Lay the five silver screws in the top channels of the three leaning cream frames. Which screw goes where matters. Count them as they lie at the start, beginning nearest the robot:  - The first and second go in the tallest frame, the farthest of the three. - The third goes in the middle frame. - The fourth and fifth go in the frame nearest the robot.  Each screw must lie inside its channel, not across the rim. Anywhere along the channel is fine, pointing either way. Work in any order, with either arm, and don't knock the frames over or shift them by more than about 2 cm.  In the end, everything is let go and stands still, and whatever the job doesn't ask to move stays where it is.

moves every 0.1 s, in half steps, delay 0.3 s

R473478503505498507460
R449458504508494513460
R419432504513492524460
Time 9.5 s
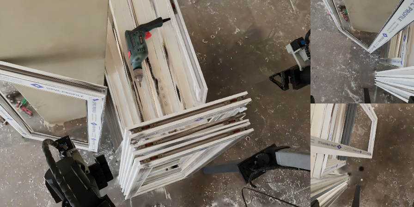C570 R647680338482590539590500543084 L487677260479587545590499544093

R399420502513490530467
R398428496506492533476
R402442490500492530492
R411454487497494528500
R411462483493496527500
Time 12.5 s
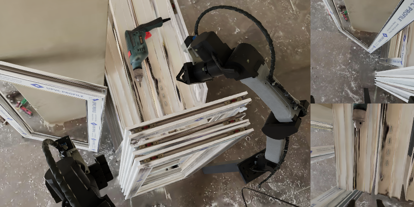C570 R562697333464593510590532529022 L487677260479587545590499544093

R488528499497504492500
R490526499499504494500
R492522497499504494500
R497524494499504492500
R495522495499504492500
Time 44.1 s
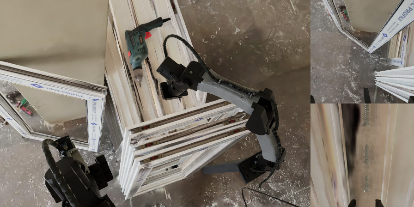C570 R563748333488599500596511524020 L487677260479587545590499544093

R502526502500506498500
R504528502500506498500
R502522504
R502520502
R504518500
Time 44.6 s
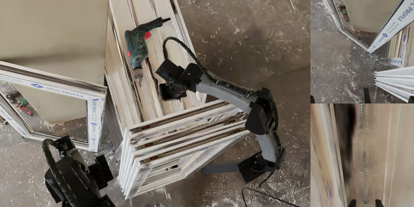C570 R563752333489599499597511522020 L487677260479587545590499544093

R504518500
R504518500
R504518500
R506518501
R506518501
R506516501
R504516500
R504516500
R504518500
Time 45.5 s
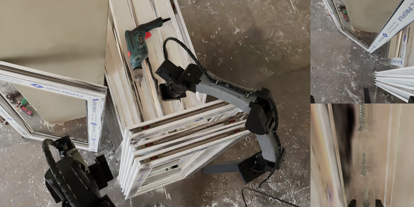C570 R563752333489599500597511521020 L487677260479587545590499544093

R504516500
R506516501
R506516501500502496495
R504518500500502496495
R504516500500502496494
R502516502500502498494
R502516502500502498494
R502516502500502498495
R500516502500502500495
R498516502500502500495
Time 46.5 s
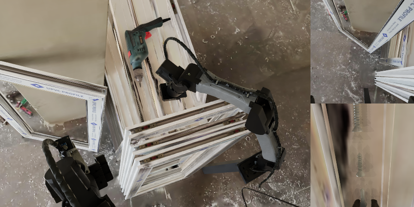C570 R564752334490599500597510521010 L487677260479587545590499544093

R498516502500502500495
R500516500500502500495
R500516500498500498495
R500516500498500498507
R500516500
R500514500
R500514500
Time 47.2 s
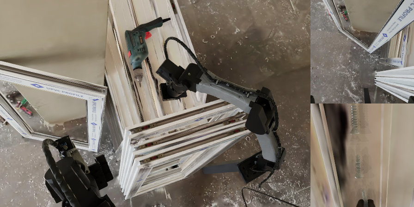C570 R564752334490599500597510520006 L487677260479587545590499544093

R500514500
R500514500
R500514500
R500514500
R500514500
R500514498
R500514498
R500514498
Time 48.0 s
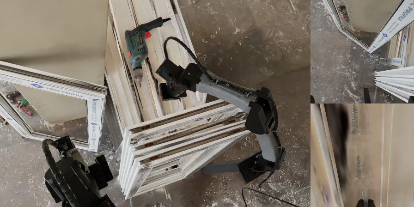C570 R564752334490599500597510520006 L487677260479587545590499544093

R502514500
R497478508503502504500
R492444515507502511500
R491418511519494506500
R487392505532486502500
R489358505544482499500
R492326497553476496500
R496342500542480499500
R501328506542482505500
R509322509539482509500
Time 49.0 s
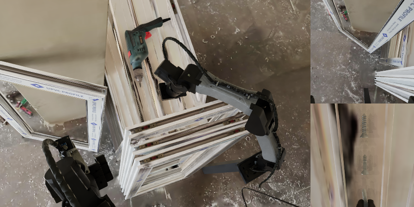C570 R562745334492599512596504527006 L487677260479587545590499544093

R513352506531486508500
R508332497531482514500
R506318487532478518500
R506346485526482515500
R509332477528478519500
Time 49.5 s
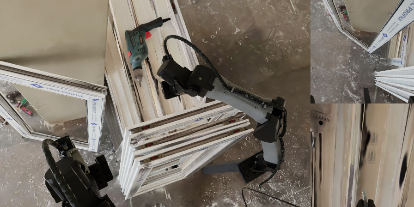C570 R560725335488595528593501537006 L487677260479587545590499544093

R514324469528476521500
R515352474522480517500
R517338460524474519500
R522330448526468519500
R525360457522474515500
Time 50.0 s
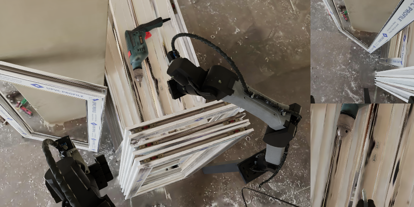C570 R558706332477590536587503549006 L487677260479587545590499544093

R529352443522468517500
R532350433522462517500
R532356415520452515500
R528378431516462514500
R531388427515458512500
